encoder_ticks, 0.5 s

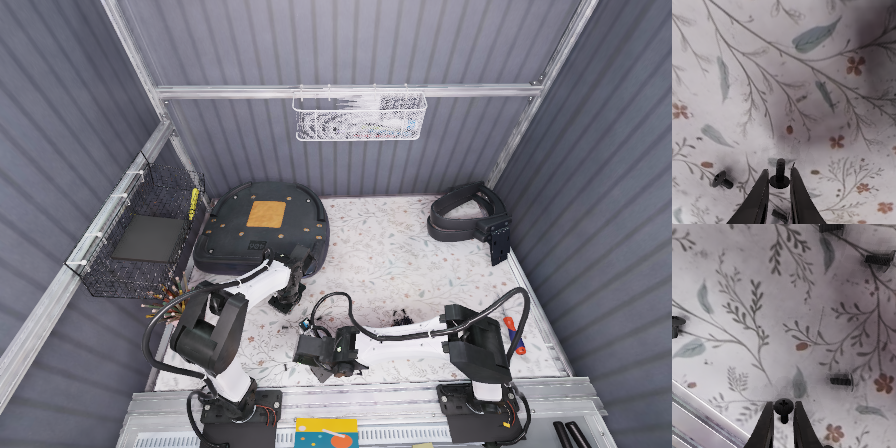R joints 80 112 75 -38 12 41, 100 96 32, 24 22 -94, 62 -78 -3, 14. L joints -26 96 57 -52 -8 -84, 259 207 33, 8 14 -99, 85 -53 -1, 14. Camera -126 63 881, 64 -1 -77, -3 -100 -1
2962,3318,2900,1610,2182,2511,14,1756,3138,2702,1460,1955,1095,14

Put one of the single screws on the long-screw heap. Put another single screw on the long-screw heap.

2801,3151,2744,1593,2076,2443,0,1691,3109,2715,1429,1991,1066,0
